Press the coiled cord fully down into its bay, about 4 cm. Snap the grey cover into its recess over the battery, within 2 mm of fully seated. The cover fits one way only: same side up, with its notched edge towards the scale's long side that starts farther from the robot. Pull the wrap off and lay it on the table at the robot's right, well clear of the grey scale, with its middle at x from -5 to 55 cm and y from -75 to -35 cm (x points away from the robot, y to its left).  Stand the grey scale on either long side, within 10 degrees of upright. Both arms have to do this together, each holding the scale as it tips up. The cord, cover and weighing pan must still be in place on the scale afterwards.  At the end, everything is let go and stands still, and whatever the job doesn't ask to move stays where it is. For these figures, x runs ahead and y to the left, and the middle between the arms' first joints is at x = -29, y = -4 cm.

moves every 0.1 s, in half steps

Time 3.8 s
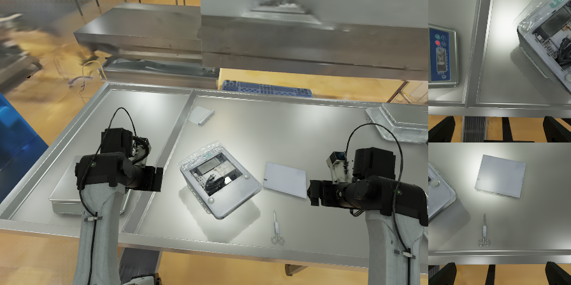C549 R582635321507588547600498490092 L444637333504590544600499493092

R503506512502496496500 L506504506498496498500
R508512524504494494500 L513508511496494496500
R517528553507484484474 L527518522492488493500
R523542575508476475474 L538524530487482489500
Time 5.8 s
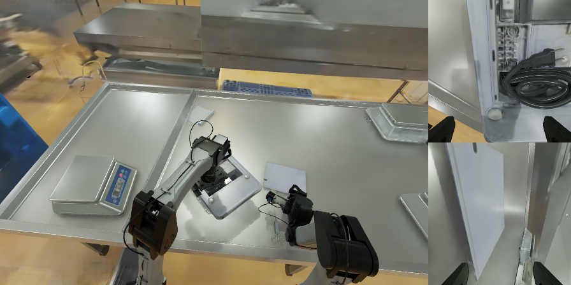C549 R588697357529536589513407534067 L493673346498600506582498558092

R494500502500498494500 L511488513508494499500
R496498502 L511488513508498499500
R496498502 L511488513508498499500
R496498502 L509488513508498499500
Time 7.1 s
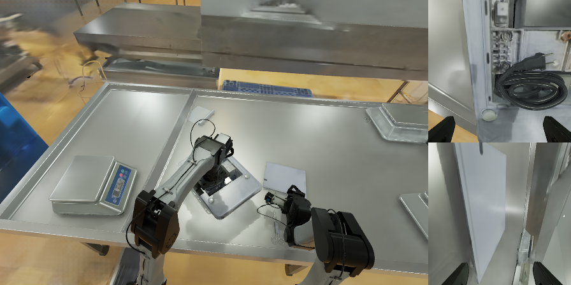C549 R587700358529535589510406534067 L494672348496600509580498559092

R501542518 L498538498495500508500
R503532520 L496542496494500506500
R506514526 L491548491492500507500
R505510522 L489552487492500505500
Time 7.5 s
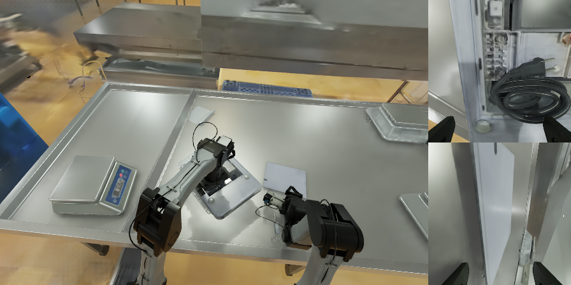C549 R587704360529534589510406533067 L495677350495599510581498559092

R505510520 L489552485492500505500
R508508524 L489550483492500505500
R510508529 L489550483492500505500
R512508533 L489550483492500505500
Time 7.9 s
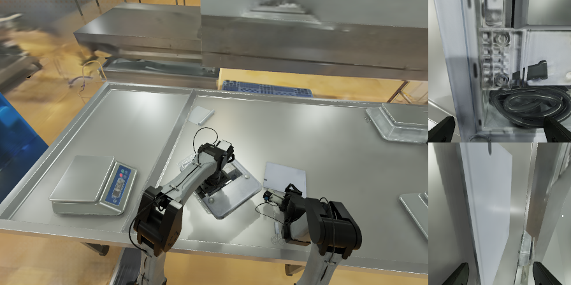C549 R588704364529534590510406532066 L495682350495599509581498559092

R514506535 L489550483492500505500
R514506531 L489544483492500505500
R512506525 L489546483492500505500
R509506517 L489546483490500505500
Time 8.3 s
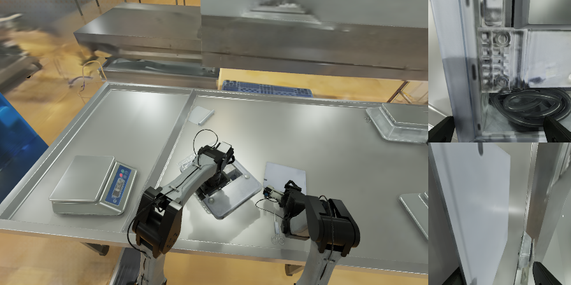C549 R588704368529534590510406532066 L495683350495599512581497559092

R509508511 L487546481488500505500
R508506505498502502460 L489546483486500505500
R508504503498502502460 L489546483486500505500
R508490505500502502460 L489546483488500503500
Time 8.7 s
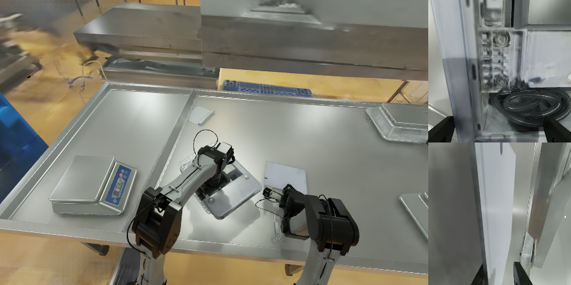C549 R588706367529536589510407535020 L495683350495599512581497559092

R508480507502500502473 L489546483488500503500
R509470509504500502488 L489546483486500505500
R507466510504500500494 L489546483486500505500
R508474507502502500495 L489546483486500505500
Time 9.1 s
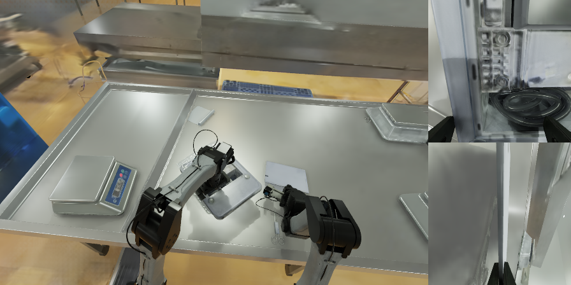C549 R589703368529534589510406533005 L495683350495599512581497559092

R508486503 L489546483486500505500
R508494503 L489546483486500505500
R508496501 L489546483486500505500
R508496501 L489546483486500505500
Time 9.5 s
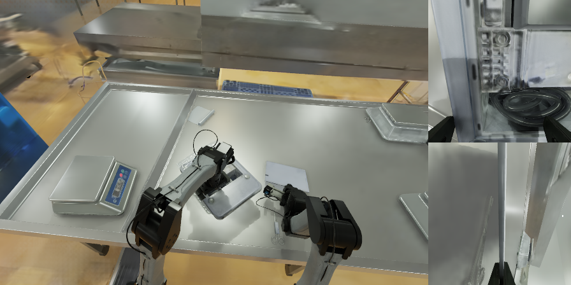C549 R589702368529534590510406532004 L495683350495599512581497559092

R508496501 L489546483486500505500
R506496502 L489546483486500505500
R504498502 L489546483486500505500
R504498502 L489546483486500505500
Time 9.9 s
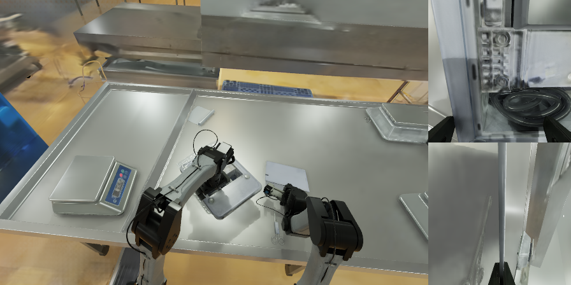C549 R589702369529534589510406533004 L495683350495599512581497559092

R504500500 L489546483486500505500
R504500500 L489546483486500505500
L489546483486500505500
L489546483486500505500
L489546483486500505500
L489546483486500505500
L489546483486500505500
R500500500 L500500500500500500500
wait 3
L496500496498500500500
L491498491494500500500
L487496485490500503500
L483492481488500503500
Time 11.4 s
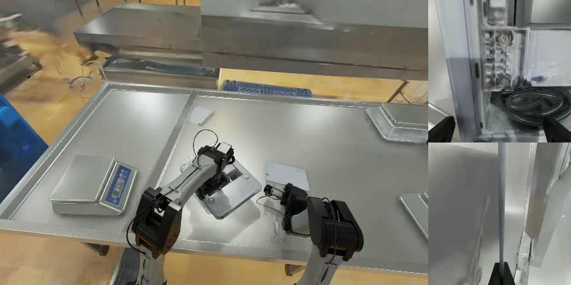C549 R589702369529534589510406533004 L494683349494599510581499559092

L485500485490500501500
L489510491494500500500
L493518490
L491528487492500501500
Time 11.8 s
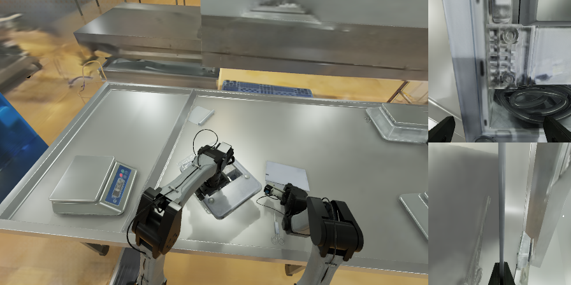C549 R589702369529534589510406533004 L494683349494599510581499559092

L489538487492500501500
L487544485490500501500
L489544483490500501500
L489540483490500501500
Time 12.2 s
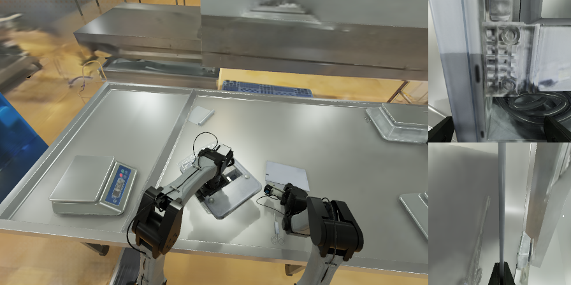C549 R589702369529534589510406533004 L494686349494599510581499559092

L489534483490500501500
L489528483490500501500
L489524483490500501500
L489524483490500501500
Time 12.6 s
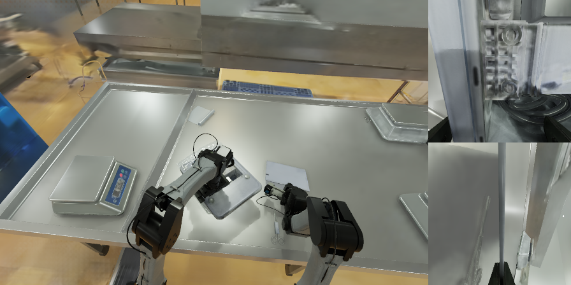C549 R589702369529534589510406533004 L494687349494599510581499559092

L489522483490500501500
L489522483490500501500
L489522483490500501500
L489522483490500501500
L489520483490500503500
L489520485490500503500
L489520485490500503500
L489520485490500503500
L489520485490500503500
L489520485490500503500
L489520485490502503500
L489520485490502503500
R500494500 L489508483492502503500
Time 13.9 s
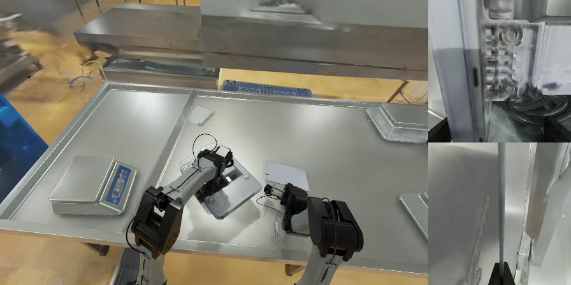C549 R589702369529534589510406533004 L494687349495599510580498559092

R500490502 L489496483492500503500
R500466504 L478496475492502503460
R500450504504498498497 L470496472492502503460
R500418504508498497497 L470500474494502504460
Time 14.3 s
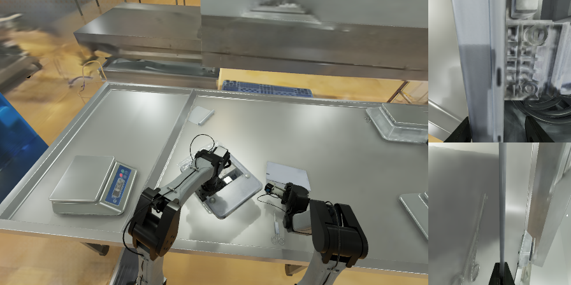C549 R589699368530538588512407536004 L492687346495600507580500561050

R498394506512498495497 L481500483498504502460
R499364508518498499498 L487500489498504502460
R501334516528498498498 L496500498500504500471
R507320518533504514498 L486496507500506500471
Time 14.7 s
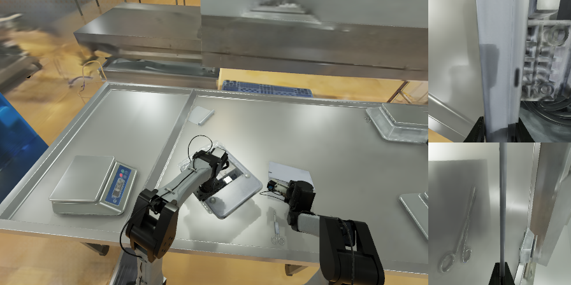C549 R589688365531542585515409540003 L490687345493600506579502561030

R515322513536510530498 L477492518500508500471
R526340502536520554498 L460490533500510500490
R530354496535526574498 L445486548502512500490
R532358494536528588498 L432488563502512502490
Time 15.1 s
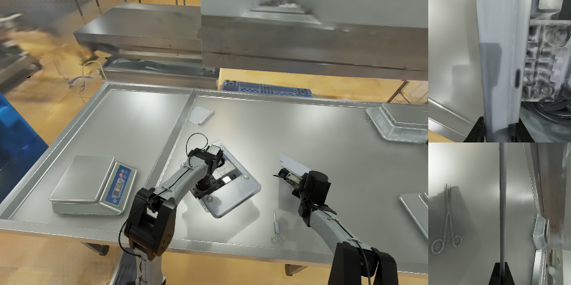C549 R596674361533550580547417532003 L486687347496600504584501555030

R528354494540530594498 L425488573504508504490
R524352496542530597498 L419488577506504506490
R520354497543530599498 L415488578508500507490
R518356497543530599498 L418488571511494509490
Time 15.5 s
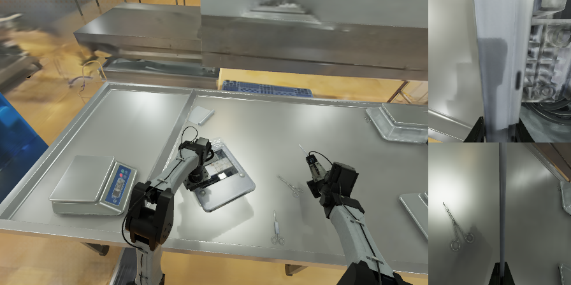C549 R603662355527560575586450508003 L480687354499600502589500546030

R516358497542528597498 L422486565511492509490
R514358495542528597498 L435488552511488509490
R514360495540526598498 L445488544511486511490
R514366495538526598498 L452492537511484511490
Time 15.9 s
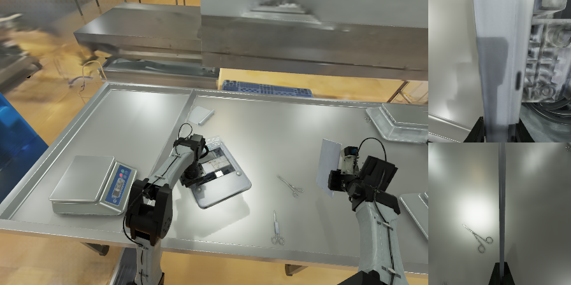C549 R610648349516564575598500479003 L477687357500600501590499543030

R514374497536524598498 L454496535513482511490
R514386497535522600498 L454496535513482511526
R514388495533522600498 L454498535511482511526
R514384495532522598498 L454488531511484511521
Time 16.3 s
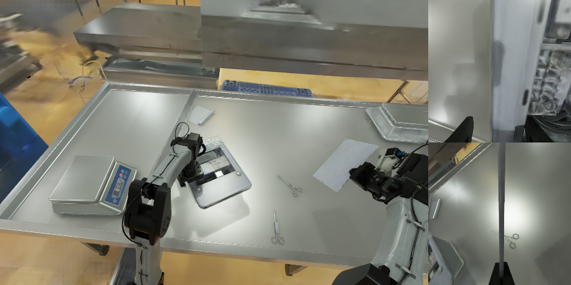C549 R617636343502563578575550458003 L474687360499600504588499547054

R516380495534522596498 L473476516505490510500
R514386495534518588498 L473454518506492504500
R510394495533516582498 L471430522510494497500
R502410500530508560498 L458416531521494481500
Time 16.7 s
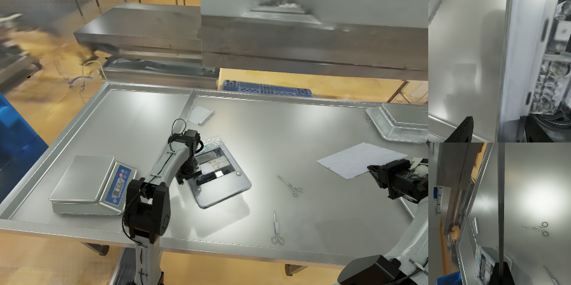C549 R622625339492555583533580451003 L470683362498600505586499550054

R494424504527500542498 L444414536528496468500
R489440509524492523498 L428418539535498448500
R489450511520488507498 L429414543544502435500
R489458511520488499498 L433428544545506427500
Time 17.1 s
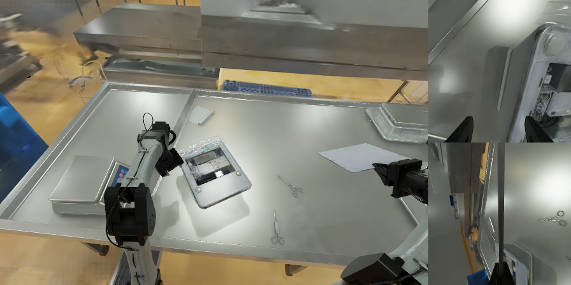C549 R622622339487550585516586452003 L455676371520595523578471555054

R491460511520488493498 L443444552545510423500
R491460511519488491498 L456456569547514421500
R491462511517486491498 L462468587547514419500
R490468507515488491498 L470480592541514423500
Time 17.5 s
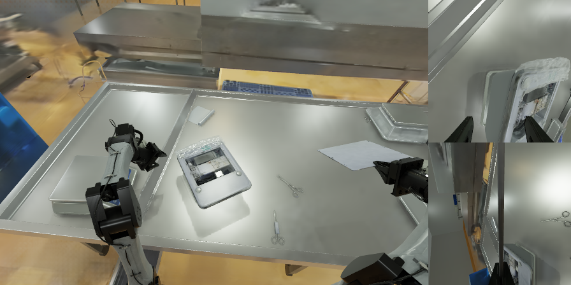C549 R622619340486547587517588455003 L441675384551575542559434547054

R492474505511490491498 L470470594543512427500
R496486502508492493498 L483450571540512443500
R496490502504496496498 L491440551533510456500
R500496500 L502440528522508471500
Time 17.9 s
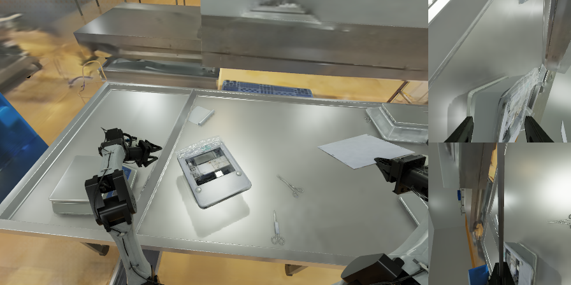C549 R621617340484543589521589460003 L436677395569553550540415535054

L505446516517506481500
L503454508513504489500
L500462506512502493500
L496464506510502495500
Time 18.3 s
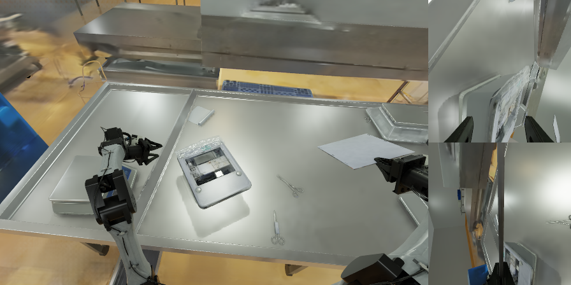C549 R621617340484543589522589460003 L437674396572548551536412531054

L498468504508502495500
L496470504508500495500
L498482502
L498488500
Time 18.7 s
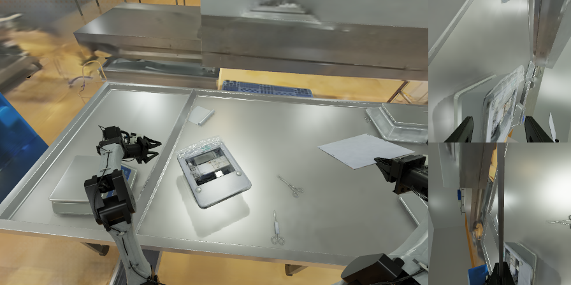C549 R621617340484543589522589460003 L437671396573545552534411529054

L500492500
L500492500
L500494500
L500494500
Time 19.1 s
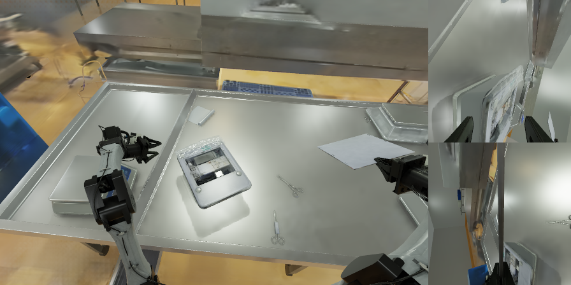C549 R621617340484543589522589460003 L437671397573544552534410529054

L500494498
L500494498
L500496498
L500496498
L500496498
L500496498
L500496498
L500496498
L500496498
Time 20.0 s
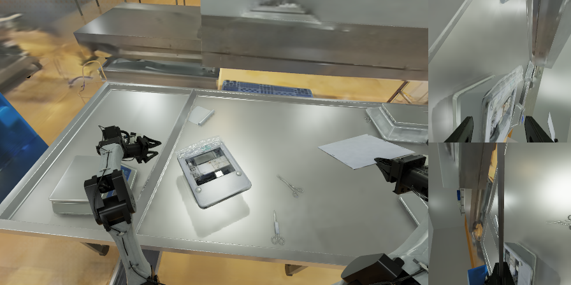C549 R622617340484544589522589460003 L437671397573544552534410528054

hold
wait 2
L500504500
L500504500
L508512499502502496500
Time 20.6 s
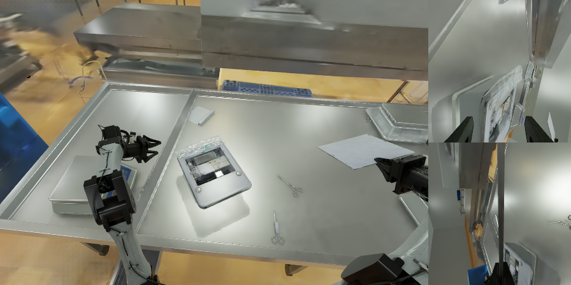C549 R622617340484544589522589460003 L437670397573544553534410528054

L514518501505504490500
L530534502512508475500
L548544503518510463500
L564552496513514451500
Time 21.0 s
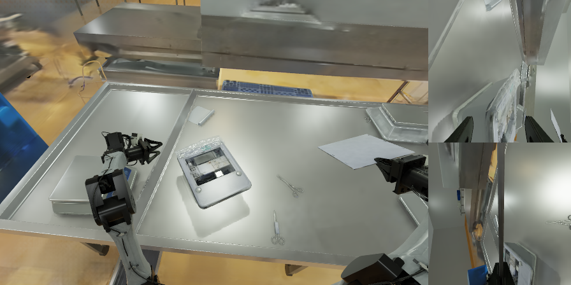C549 R622617340484544589521589460003 L438675400575530559530405509054

L573554489504518444500
L580546491493520446500
L584560493473520450500
L574576501457514459500
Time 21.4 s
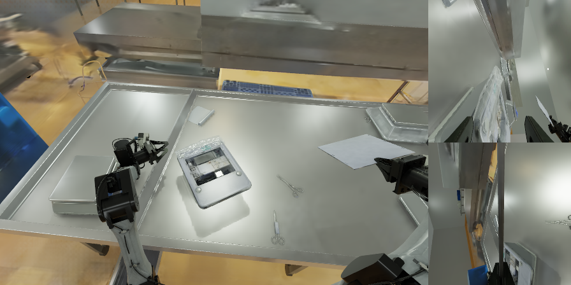C549 R622617340484544589521589460003 L447674401583505556515402488054

L565574512456510467500
L557558518466506476500
L554550523475502482500
L542546523479500487500
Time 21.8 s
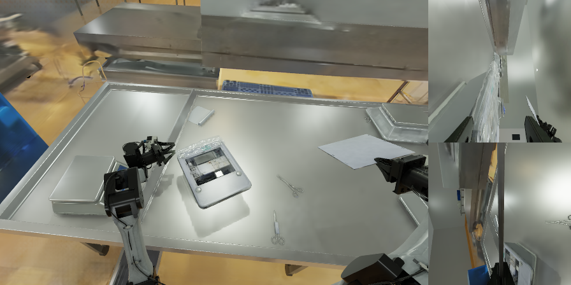C549 R622617340484544589521589460003 L453677402585502553504400497054

L536546524481500489500
L537544522486502493500
L537544520488502495500
L535542516490502497460
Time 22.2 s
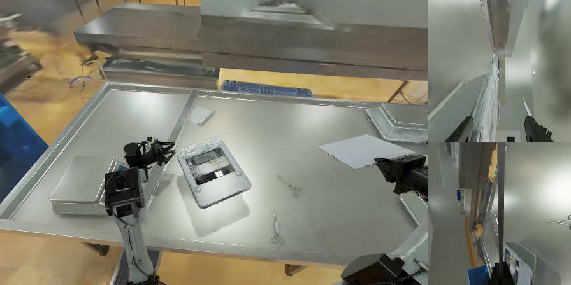C549 R622617340484544589521589460003 L453677403584502554502400500044

L535542514492504497460
L535538514492504499467
L529534512494504498485
L527524510
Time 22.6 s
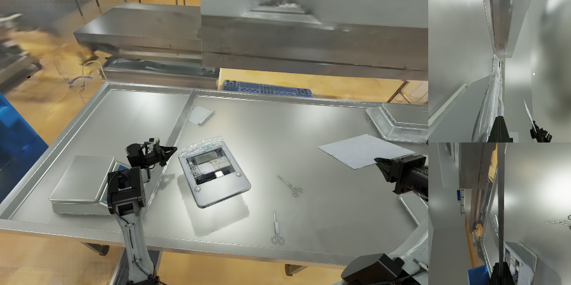C549 R622617340484544589521589460003 L455680405584502554501400502000

L522518505
L518518499
L512516495496504498500
L508516497496504498500
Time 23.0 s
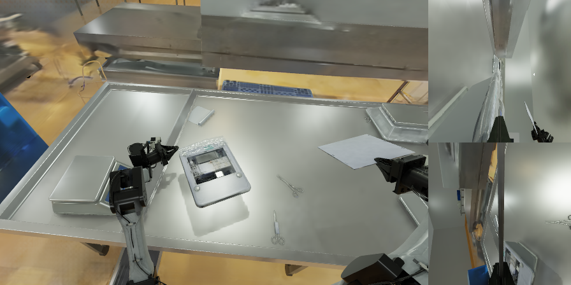C549 R622617340484544589521589460003 L456680406584502554501400501000

L504516502496504498500
L499516514496504498500
L491508523
L486480525
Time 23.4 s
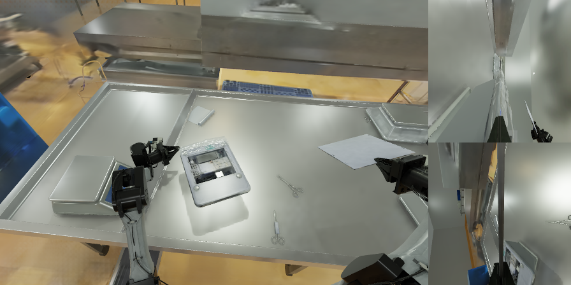C549 R622617340484544589521589460003 L457683409585502552500400504000

L481456523
L481420515
L483386509506498502500
L482378503510498503500
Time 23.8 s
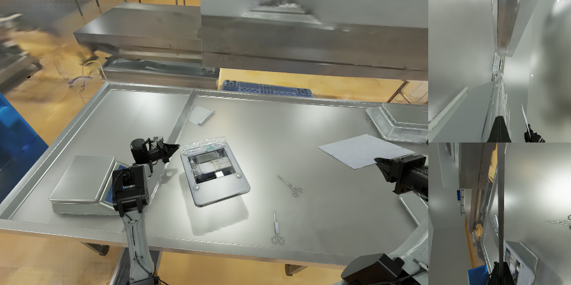C549 R622617340484544589521589460003 L457682411586505551498401513000

L482360501518498505500
L484370499524498506500
L484392497522498507500
L482416495518498505500
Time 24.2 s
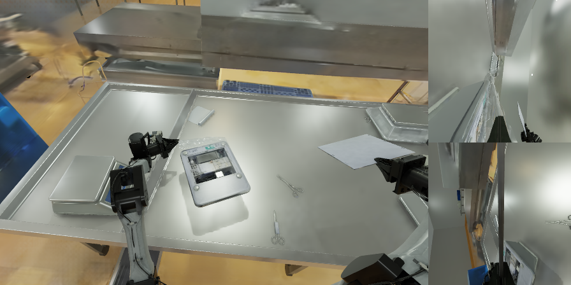C549 R622617340484544589521589460003 L457674412586505551499401511000

L482428495516498505500
L482428495516498505500
L482428495516496505500
L482430495516496505500
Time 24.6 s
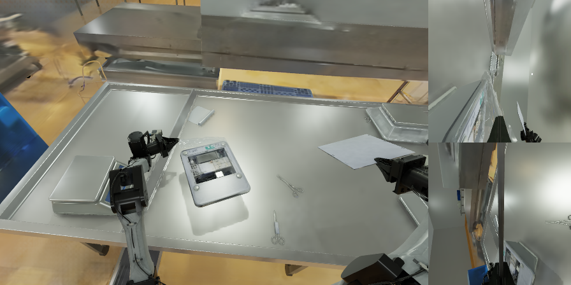C549 R622617340484544589521589460003 L457671411586504551499400509000

L482446497514496503500
L482472501508496501500
L484498503
L488508503
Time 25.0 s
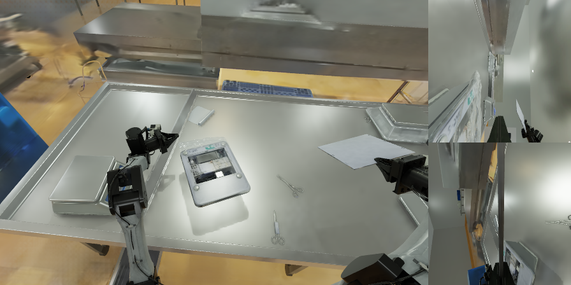C549 R622617340484544589521589460003 L458664411586502551501400503000

L488508503
L490508503
L492508503
L496508502
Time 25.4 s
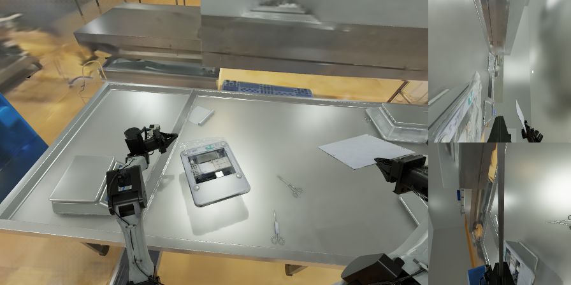C549 R622617340484544589521589460003 L456664411586502551501400503000

L498510502
L498510502
L498510502
L498510502
L498510502
L500508502
L500508502
L500508502
L500508500
L498508498498500502514
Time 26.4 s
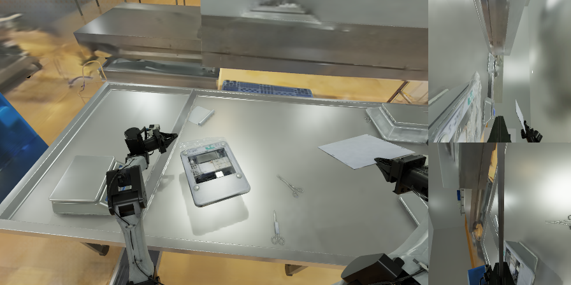C549 R622617340484544589521589460003 L456664411586502551500400503002

L494510496498500502510
L487510491498502504540
L481508487499504508540
L477504481501506510526
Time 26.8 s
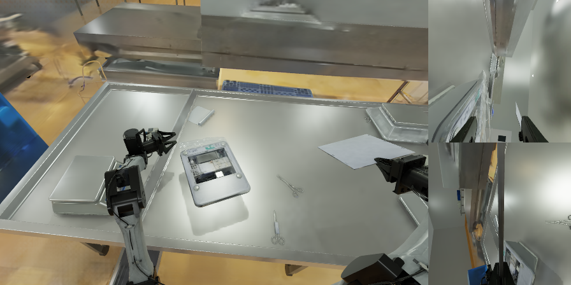C549 R622617340484544589521589460003 L454669410585507552500401513050

L478488477511508513507
L489478479517510515500
L497476478519512515500
L509472481521514515500
